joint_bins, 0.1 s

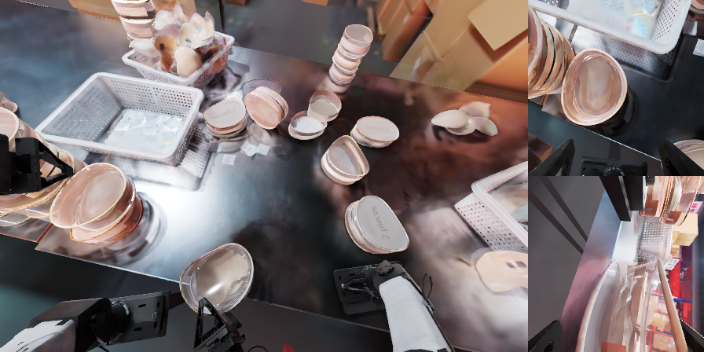R joints 113 130 68 -19 73 -13, -2 102 27, 86 42 -28, 23 16 96, 93. L joints -2 65 84 -85 -4 -6, 220 314 287, 42 6 -91, 8 -100 -3, 74. Camera 59 10 530, 47 -12 -87, -12 -99 7

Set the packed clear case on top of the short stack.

127 128 127 131 128 126 255 134 129 131 127 131 134 198
